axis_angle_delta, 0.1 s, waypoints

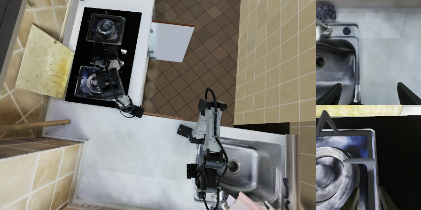R -179 -508 66, 19 -73 -66, -97 -25 0, 30. L 201 285 214, 47 14 -87, 27 -96 0, 83. Camera 53 3 1070, -14 -6 -99, -38 92 0

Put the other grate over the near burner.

right position: -0.5 0.5 5.5; rotation: 0.94 0.35 -0.02 7.1; gripper: 5.0
left position: 0.0 0.0 0.0; rotation: 0.02 -1.00 0.03 0.7; gripper: 8.4
